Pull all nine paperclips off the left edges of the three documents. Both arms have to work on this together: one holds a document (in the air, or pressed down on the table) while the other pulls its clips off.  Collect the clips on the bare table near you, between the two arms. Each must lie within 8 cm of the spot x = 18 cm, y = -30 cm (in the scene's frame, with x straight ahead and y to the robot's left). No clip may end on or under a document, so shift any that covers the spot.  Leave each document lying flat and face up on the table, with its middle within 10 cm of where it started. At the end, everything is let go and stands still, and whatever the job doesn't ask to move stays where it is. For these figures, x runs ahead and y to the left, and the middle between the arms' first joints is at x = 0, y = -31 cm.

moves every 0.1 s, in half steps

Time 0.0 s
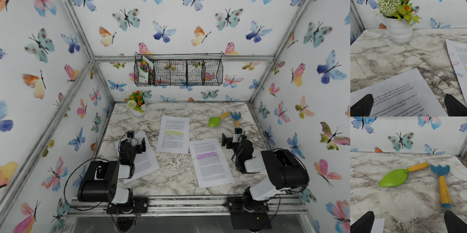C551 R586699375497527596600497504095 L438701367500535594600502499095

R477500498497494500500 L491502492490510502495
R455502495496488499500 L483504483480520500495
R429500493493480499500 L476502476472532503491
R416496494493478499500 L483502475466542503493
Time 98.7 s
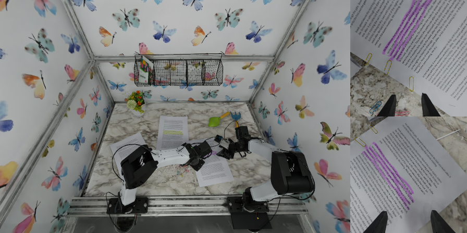C551 R566713352449583525545500590059 L529711332523595522568501427035

hold
hold
hold
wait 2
R501520499 L506518494
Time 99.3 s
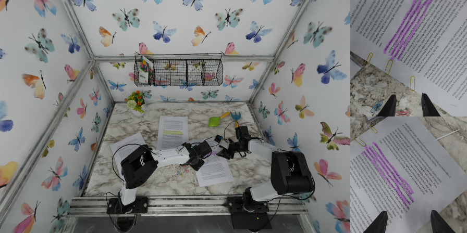C551 R566713352450583525545500590059 L528711332522595522568501427035

R501538499 L507532490
R503536500 L507532490
R502538507 L504534490
R503534511504500501500 L500532492
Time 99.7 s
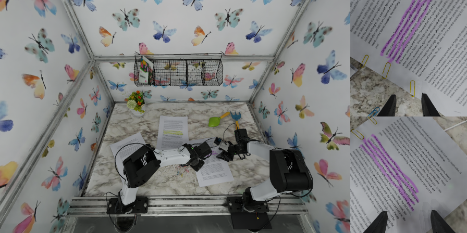C551 R567718350450583524545502589059 L529715332522595522568501427035

R503532511 L500528492
R502530510 L498530490
R500524511 L500530492
R499524510 L498530490
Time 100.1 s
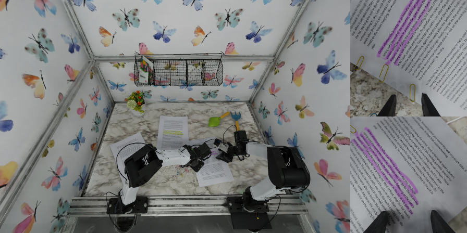C551 R567721351449583525545501589059 L529718333522595522568501427035

R501526504 L498530490
R503530500 L498530490
R504536499 L498530490
R506538497 L498526490
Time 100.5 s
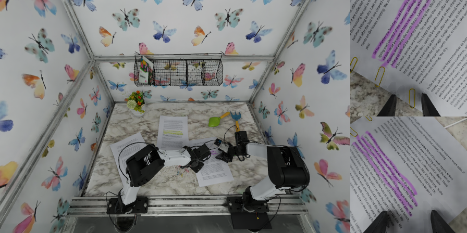C551 R566721352446580526545501589059 L529721333522595522568501427034

R507536496 L498520490
R508536494496500493500 L498514490
R510536493494500492500 L498512490
R510536493494500492500 L497512489
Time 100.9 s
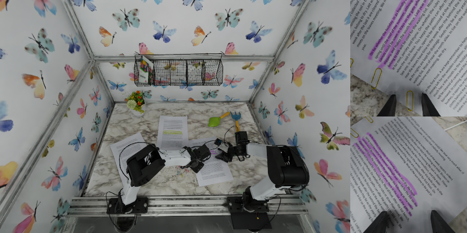C551 R566721352445579527545501589059 L530721333523595522568501427034

R510536493496500490500 L496514490
R510536493496500490500 L496512490
R510536493496500490500 L496512490
R510536493494500489500 L496512490
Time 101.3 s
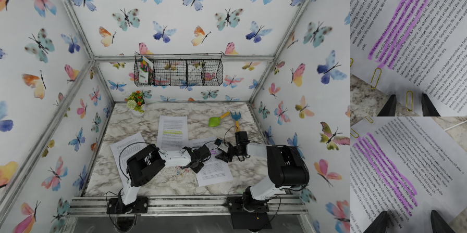C551 R566721352445579527545501589059 L530721333523595523568501427034

R510536493494500489500 L496506490497500500479
R510536493494500489500 L496500490497500500479
R510536493494500489500 L490502493499498501481
R510536493494500489500 L490502493497498503491
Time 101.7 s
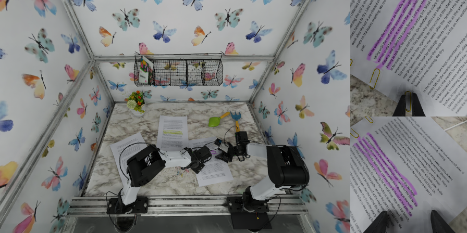C551 R566721352445579527545501589059 L530721332523594524568502427008

R510536493494500489500 L490502490
R510536493494500489500 L491502492
R510536493494500489500 L493502490
R510536493494500489500 L493502490
R510536493494500489500 L491502492
R510536493494500489500 L491502492
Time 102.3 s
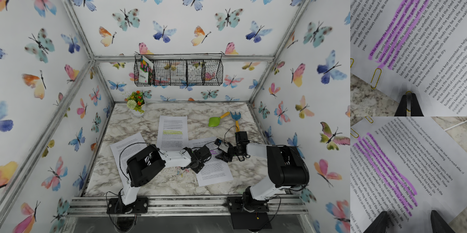C551 R566721352445579527545501589059 L530721333523594524569502428007

R510536493494500489500 L490496490
R510536493494500489500 L490490487
R510536493494500489500 L480486483
R510536493494500489500 L468482478
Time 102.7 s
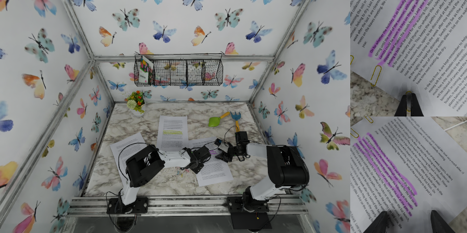C551 R566721352445579527545501589059 L528721331522595523569501428007

R510536493494500489500 L461478474
R510536493494500489500 L467474479
R510536493494500489500 L480472486
R510536493494500489500 L496472496505500491500
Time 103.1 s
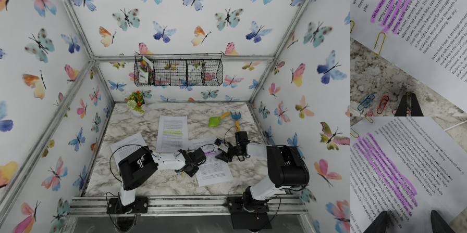C551 R566721352445579527545501589059 L521721326519596519569501428007

R510536493494500489500 L496460496505502491500
R510536493494500489500 L493448496507502493500
R510536493494500489500 L499450499507500493500
R510536493494500489500 L504462504507500493500
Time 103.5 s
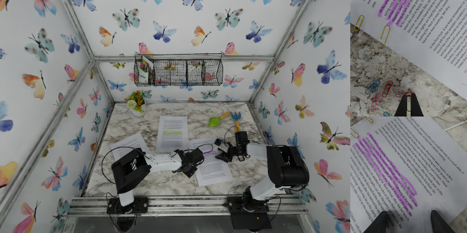C551 R566721352445579527545501589059 L518716324521596520569500427007

R510536493494500489500 L507478507506500494500
R510536493494500489500 L507486507506500497500
R510536493494500489500 L510484507507500496500
R510536493494500489500 L511484508507500496500
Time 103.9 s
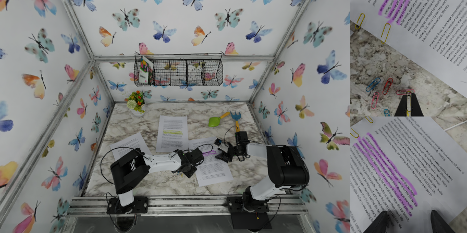C551 R566721352445579527545501589059 L518716324521596519569500427007

R510536493494500489500 L511484508507500496500
R510536493494500489500 L512484511507500496500
R511536491494500489500 L510484513506500494500
R510536493494500489500 L510488510504500496500
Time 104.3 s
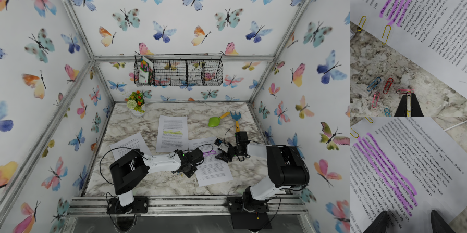C551 R566721352445579527545501589059 L518715324521596520569500427007

R510536493494500489500 L509490508
R510536493494500489500 L507494507
R510536493494500489500 L506496506
R510536493494500489500 L504498504
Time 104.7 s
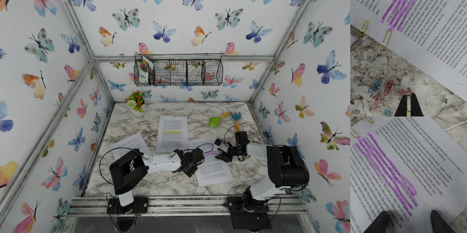C551 R566721352445579527545501589059 L519714325523595522569500427007

R510536493494500489500
R510536493494500489500
R510536493494500489500
R510536493494500489500
R510536493494500489500
R510536493494500489500
R510536493494500489500
R510536493494500489500
R510536493494500489500 L495502485500516500500
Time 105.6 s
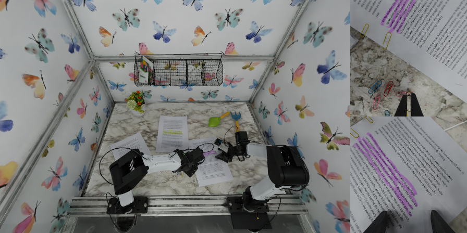C551 R566721352445579527545501589059 L520714325523595522568500427007

R510536493494500489500 L490504470500530500500
R510536493494500489500 L484504456500544500500
R510536493494500489500 L479506447499552501500
R511536491494500489500 L486506456497542500500
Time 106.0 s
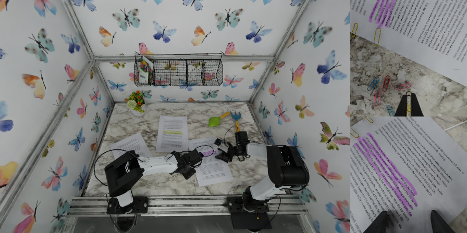C551 R566721352445579527545501589059 L517713321526595519554502416007

R510536493494500489500 L489514462497536500500
R510536493494500489500 L489522465496532501500
R510536493494500489500 L489524468496526501500
R510536493494500489500 L494524475496518499500
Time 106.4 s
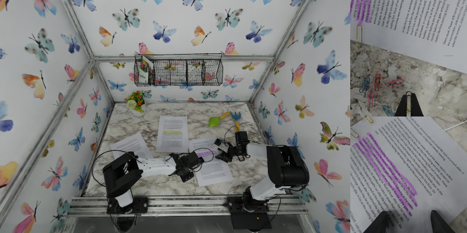C551 R566721352445579527545501589059 L516715318528595515542502409007

R510536493494500489500 L497522483496512499500
R510536493494500489500 L497524486496506499500
R510536493494500489500 L496526487496504499500
R510536493494500489500 L491532486494504500500
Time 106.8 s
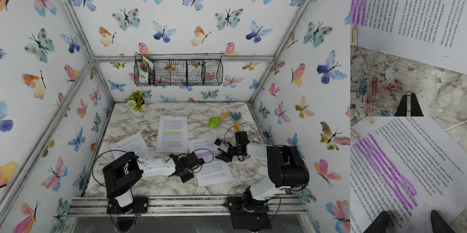C551 R566721352445579527545501589059 L517717318530594515540503408007

R510536493494500489500 L490532485493504502500
R511536491494500489500 L491526486493502502500
R511536491494500489500 L493524487493502504500
R510536493494500489500 L490522487493502504518
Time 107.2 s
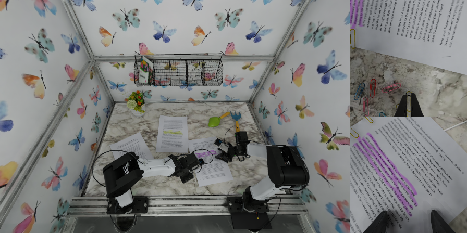C551 R566721352445579527545501589059 L517717318531594515539502408009

R510536493494500489500 L488520486493502504518
R510536493494500489500 L488518486493502504512
R510536493494500489500 L488520486493502504500
R510536493494500489500 L488518486493500504500
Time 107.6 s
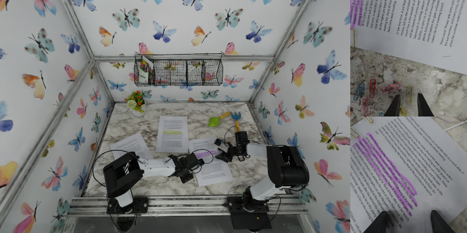C551 R566721352445579527545501589059 L517717318531594515539502408024

R510536493494500489500 L488520486493500504500
R510536493494500489500 L488520486493500504500
R510536493494500489500 L490518487493500504500
R511536491494500489500 L493514490494500503500
R510536493494500489500 L496508493
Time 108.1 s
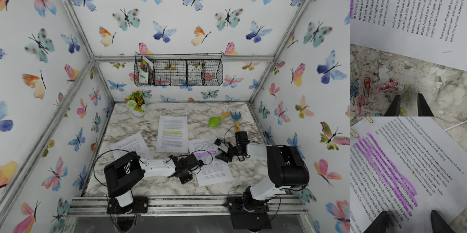C551 R566721352445579527545501589059 L516719316530595513538501408024

R510536493494500489500 L497504497
R510536493494500489500
R510536493494500489500
R510536493494500489500
R510536493494500489500 L503478506
R510536493494500489500 L504454513
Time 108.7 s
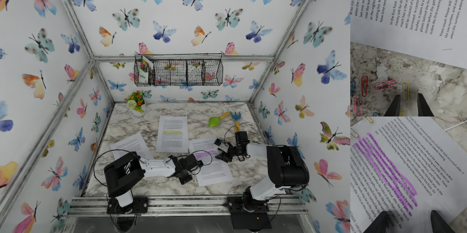C551 R566721352445579527545501589059 L515720316529595512538500408024

R511536491494500489500 L513450535
R510536493494500489500 L527450556
R510536493494500489500 L528466574503500497505
R510536493494500489500 L523488577500502503505
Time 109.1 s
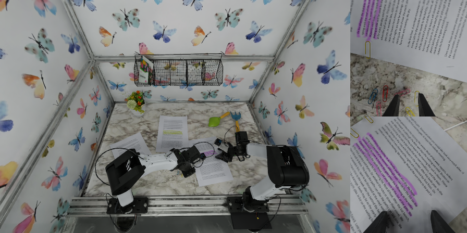C551 R566721352445579527545501589059 L520714324531594513540500409027

R510536493494500489500 L520500572500504506505
R510536493494500489500 L523498572500506503500
R510536493494500489500 L525492574501506501500
R510536493494500489500 L525492574500506500500
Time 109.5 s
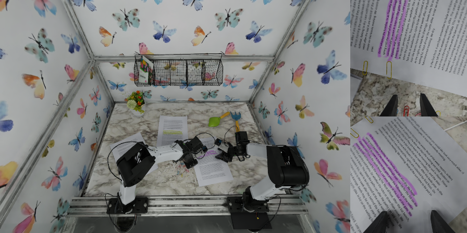C551 R566721352445579527545501589059 L524715336529595513541500409030

R510536493494500489500 L518492553501506501500
R510536493494500489500 L514496544501506501500
R510536493494500489500 L511500535500506503500
R510536493494500489500 L511500532
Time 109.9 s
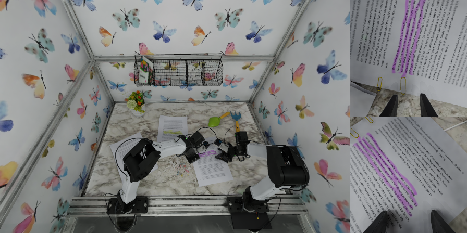C551 R566721352445579527545501589059 L527716343529595512540500408030

R510536493494500489500 L505506524
R511536491494500489500 L499512513
R510536493494500489500 L500514508
R510536493494500489500 L500516508
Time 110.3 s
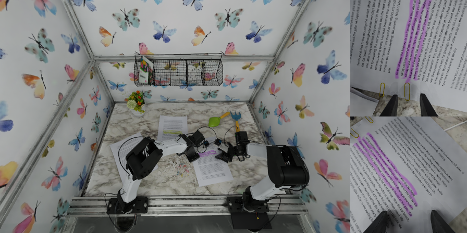C551 R566721352445579527545501589059 L527718344528595512539500408030

R510536493494500489500 L500518508
R510536493494500489500 L497520509
R511536491494500489500 L496522507
R510536493494500489500 L497522506
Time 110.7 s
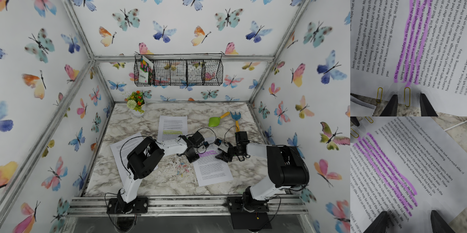C551 R566721352445579527545501589059 L528721344529595512539500408030

R510536493494500489500 L497516506
R510536493494500489500 L499508507
R510536493494500489500 L496506507
R510536493494500489500 L494506506
